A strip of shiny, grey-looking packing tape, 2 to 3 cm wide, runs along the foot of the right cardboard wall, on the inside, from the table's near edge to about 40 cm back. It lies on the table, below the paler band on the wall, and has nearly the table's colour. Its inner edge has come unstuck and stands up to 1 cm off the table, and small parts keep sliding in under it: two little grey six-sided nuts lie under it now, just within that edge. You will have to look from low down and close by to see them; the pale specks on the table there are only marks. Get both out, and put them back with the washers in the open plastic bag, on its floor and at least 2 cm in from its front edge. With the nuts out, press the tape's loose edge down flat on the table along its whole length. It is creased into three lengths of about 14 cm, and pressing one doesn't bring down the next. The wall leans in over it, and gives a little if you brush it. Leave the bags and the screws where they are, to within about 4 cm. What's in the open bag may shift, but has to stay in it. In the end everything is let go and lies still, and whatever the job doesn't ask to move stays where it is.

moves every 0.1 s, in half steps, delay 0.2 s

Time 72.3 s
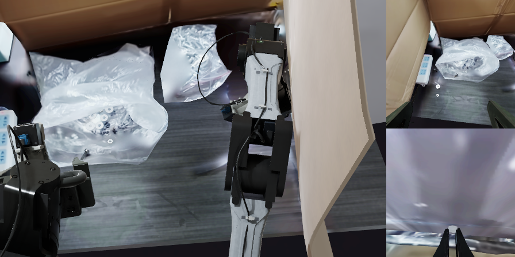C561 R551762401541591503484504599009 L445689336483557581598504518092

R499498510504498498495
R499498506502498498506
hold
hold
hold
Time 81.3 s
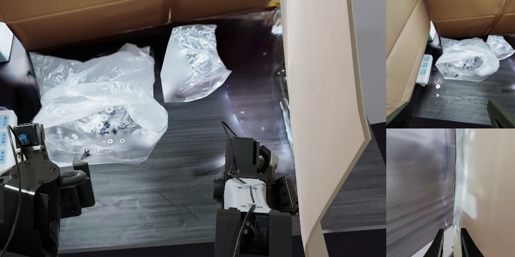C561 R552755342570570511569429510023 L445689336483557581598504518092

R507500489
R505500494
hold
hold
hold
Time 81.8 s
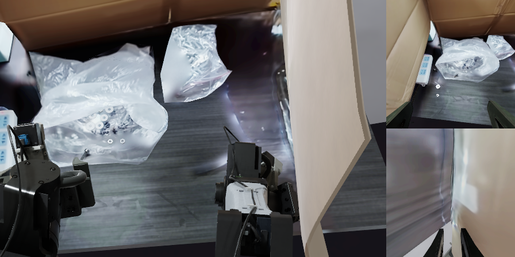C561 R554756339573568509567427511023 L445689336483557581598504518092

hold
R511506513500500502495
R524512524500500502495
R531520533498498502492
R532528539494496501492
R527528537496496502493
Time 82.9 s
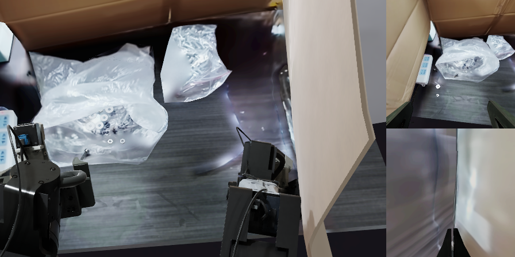C561 R561761343574566509565425511004 L445689336483557581598504518092

R498522518501498510500
R496524518501498512506
R496524518501498512500
R496524520501498512500
R496524518501498512500
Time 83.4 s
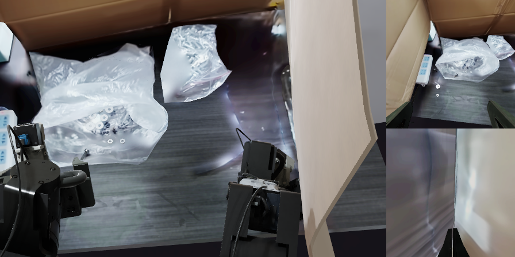C561 R562761343576564508563423511003 L445689336483557581598504518092

R494526518501498512500
R494526518501498512500
R494526518501498512500
R483510510501498512514
R472494501501498512506
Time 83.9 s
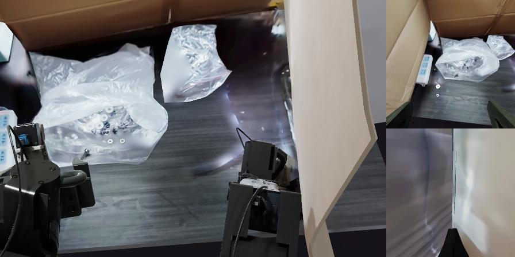C561 R562761344577564509563423511002 L445689336483557581598504518092

R463474505501498512500
R463454513505500507500
R473458530514500505500
R482472537518502504500
R489486527512502503500
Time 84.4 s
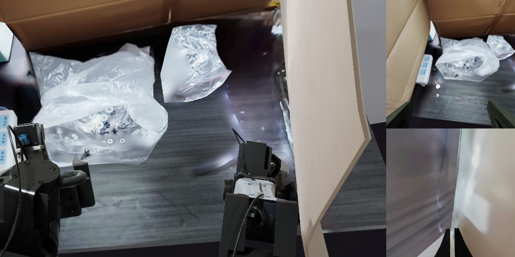C561 R557757341573568506566427514007 L445689336483557581598504518092

R490490523508500503500
R490490523506498503500
R490490523506498503500
R492494519506498503500
R495498512
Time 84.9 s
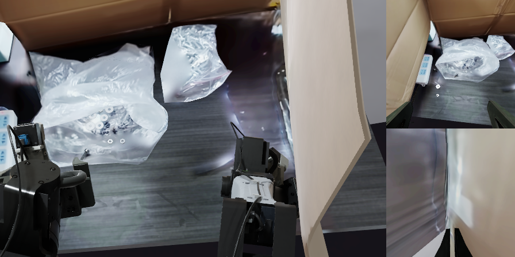C561 R557756343573567508567426511007 L445689336483557581598504518092

R495502506
R496502504
R498502502
hold
hold
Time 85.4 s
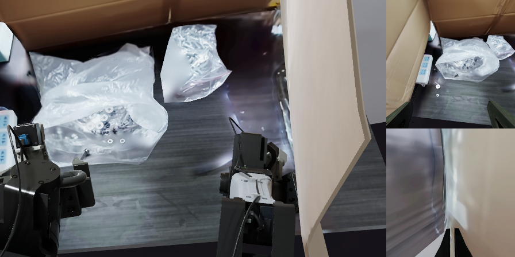C561 R556755344573568510567427510007 L445689336483557581598504518092

hold
hold
R510506503498500500495
R520512504498500500495
R526518506
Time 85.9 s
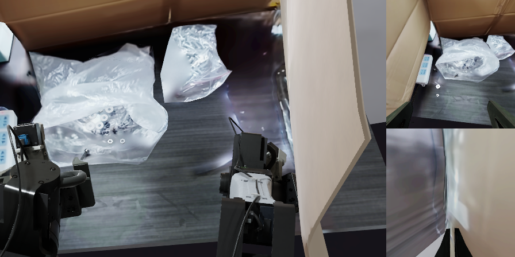C561 R556755344572568510567427510001 L445689336483557581598504518092

R528526505
R522534500494500499500
R523538494494500499500
R519542490492502499500
R516546481490502499500
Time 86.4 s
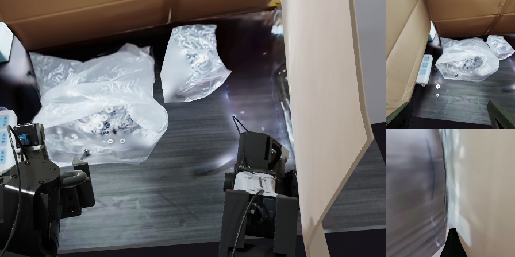C561 R559758348572568513567427508000 L445689336483557581598504518092

R512538477490502499500
R511526473490502499500
R511522471490502501500
R511522471490502501500
R511520471490502501500
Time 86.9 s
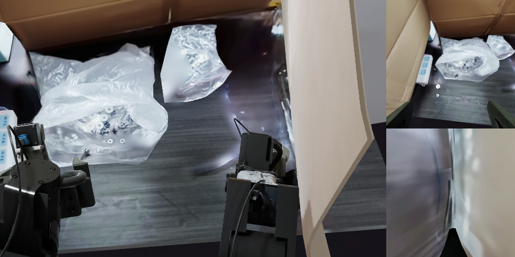C561 R559761349572568513567427508000 L445689336483557581598504518092

R511520471490502499500
R511518473492504499500
R508516475492504499500
R506516474492504499500
R499494486492504499500
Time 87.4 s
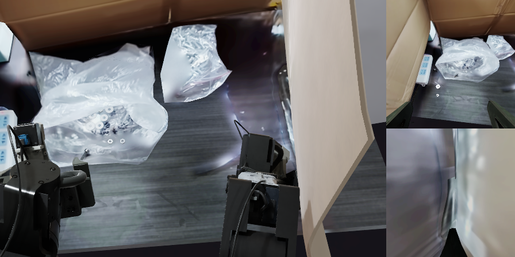C561 R559762349572568513567427509000 L445689336483557581598504518092

R490470499492504499500
R482460544
R477450598508502499500
R475454652518502496500
R474464666518502496500
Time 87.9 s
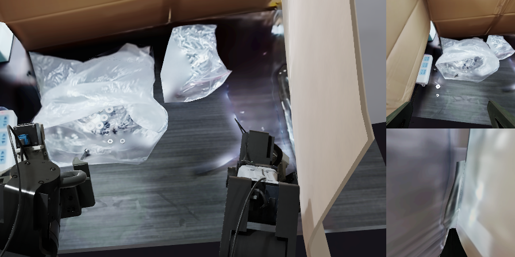C561 R558760350571570504569430516000 L445689336483557581598504518092

R482482651515502495500
R488492631513502495500
R495504590511502495500
R500512560511500493500
R499514534509500493500
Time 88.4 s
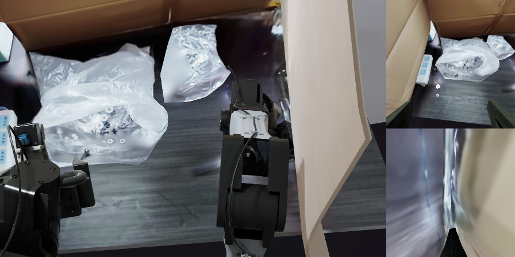C561 R556761376570571506570429513000 L445689336483557581598504518092

R495514528507500495500
R492512525506498497500
R490512525506498501500
R488514523506498503500
R488512523506498503500
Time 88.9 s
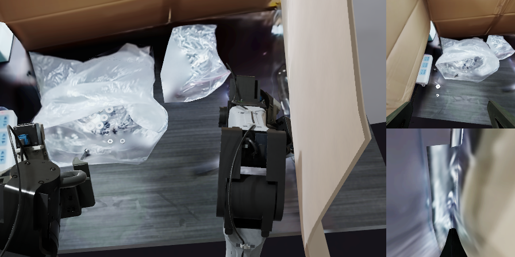C561 R557762377574567507566426512000 L445689336483557581598504518092

R488514523506498505500
R488514523506498505500
R486512523506498505500
R488512523506498505500
R479488526506498505500
R471464529506498505500
R464458567508498503500
R464452607512498501500
R463462635516498498500
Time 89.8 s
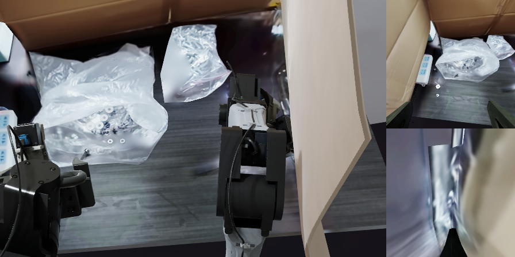C561 R556761378572570504568429515000 L445689336483557581598504518092

R465472635514500497500
R469482618512500497500
R470488606510500497500
R476496586511500495500
R481504577511500495500
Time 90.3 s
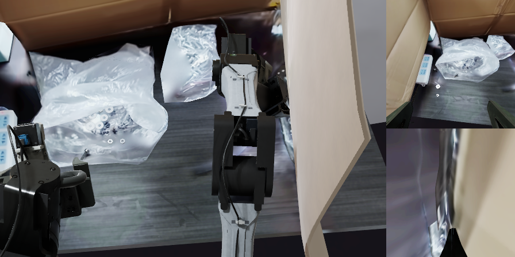C561 R552758402571570505569429513000 L445689336483557581598504518092

R485514553509498495500
R488520537509498495500
R488518521506498497500
R486516521508498497500
R485514515506498497500
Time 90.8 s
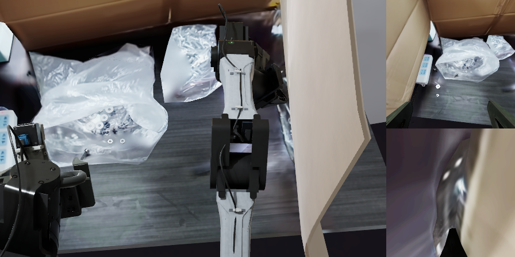C561 R553762410572569506568428512000 L445689336483557581598504518092

R485512509
R485514505
R484514502
R484512502
R484514502
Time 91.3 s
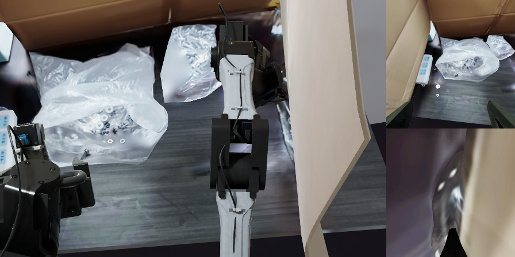C561 R553762412572569508568427509000 L445689336483557581598504518092

R484512502
R486512503
R488512503
R490512501
R492512501499498506500
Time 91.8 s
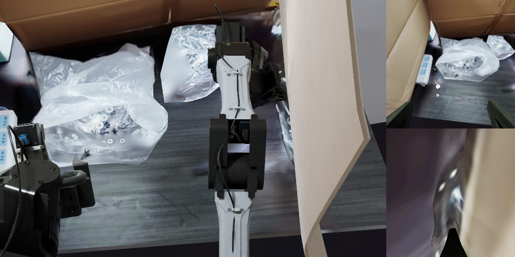C561 R552763412575566509565425510000 L445689336483557581598504518092

R492510501499498506500
R494510499
R494510499
R494508499
R494508499
R494508499
R492494497
R488478495
R479454488
R471430483499500506500
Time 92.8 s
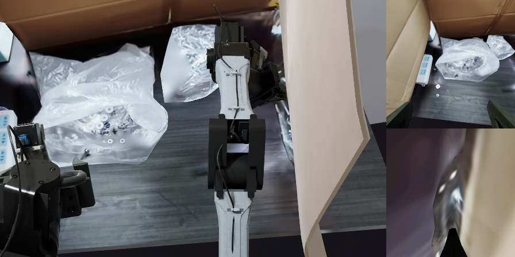C561 R552763412575566509565425510000 L445689336483557581598504518092

R457408468501498514500
R447384461506498521500
R444366455510498523500
R450354457516500520500
R465364467519502514500
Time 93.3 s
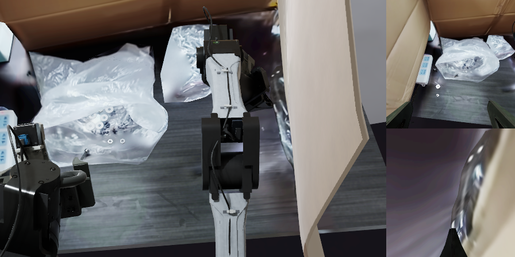C561 R541759403565576503574436520000 L445689336483557581598504518092

R479380472515502507500
R498406484514504501500
R509424491512504497500
R515428495513504493500
R518426496513502491500
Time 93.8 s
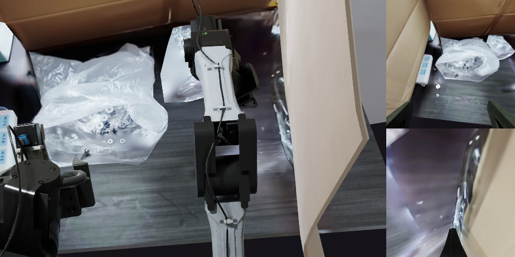C561 R533750399556583505581444519000 L445689336483557581598504518092

R520426498513502489500
R520424498513502489500
R520424504515502489500
R518438504513502491500
R514462501509502493500
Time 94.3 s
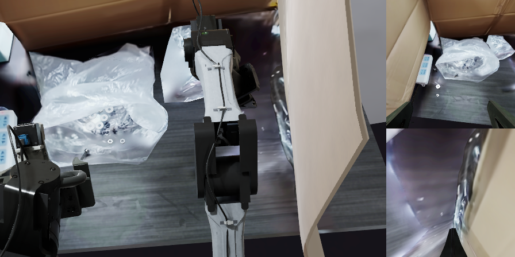C561 R533745398557582507580443517000 L445689336483557581598504518092

R510486499
R506500499
R504504498
R502506498
R500506500
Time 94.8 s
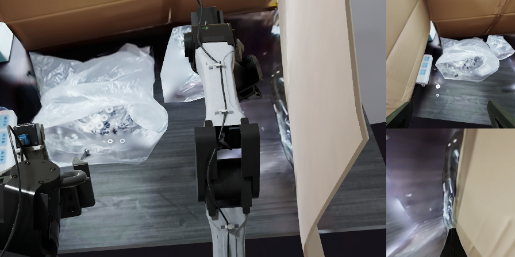C561 R535740398560580510578440514000 L445689336483557581598504518092

R498506498
hold
hold
R500502500498500500540
R500502500498500500540
R500502502500500500537
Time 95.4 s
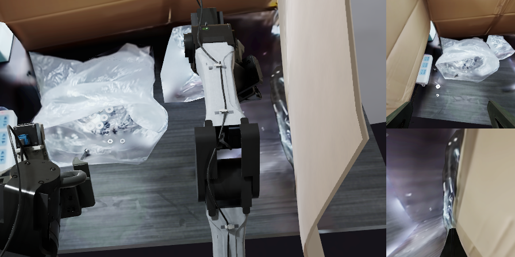C561 R535740398560580510578440515018 L445689336483557581598504518092

R500502504502500500516
R500502504500500500508
hold
hold
R500502504
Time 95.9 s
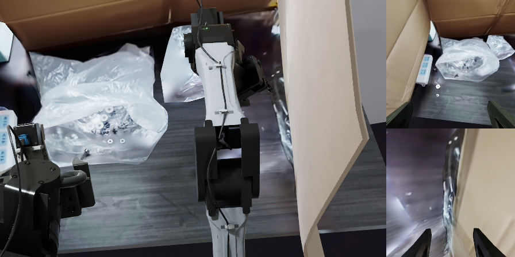C561 R535740398560580509578440515054 L445689336483557581598504518092

R500502504
R500502504
R500502504
hold
R500504502
R500506500
R500506500
R500506498
R500506498
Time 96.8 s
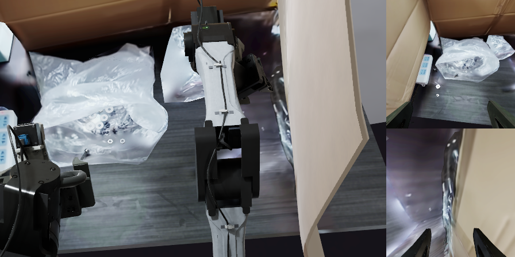C561 R535740399560580510578439514054 L445689336483557581598504518092

hold
hold
hold
hold
hold
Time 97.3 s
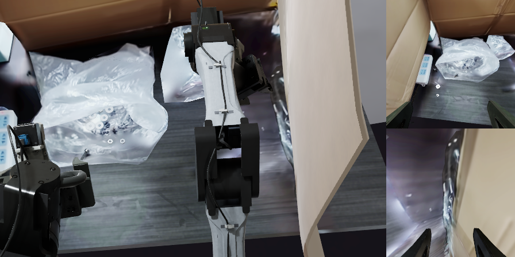C561 R535740399560580510578440515054 L445689336483557581598504518092

hold
hold
hold
hold
hold
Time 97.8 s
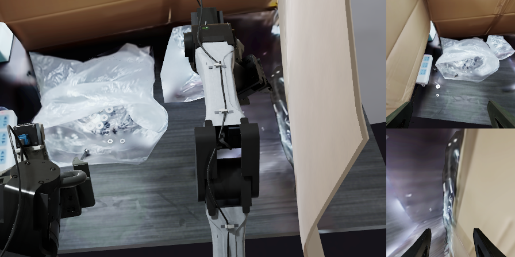C561 R535740399560580510578440515054 L445689336483557581598504518092

hold
hold
hold
hold
hold
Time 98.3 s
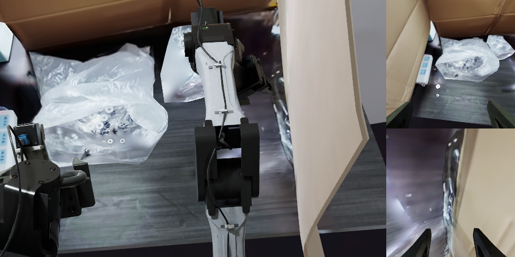C561 R535740398560580510578440515054 L445689336483557581598504518092

done
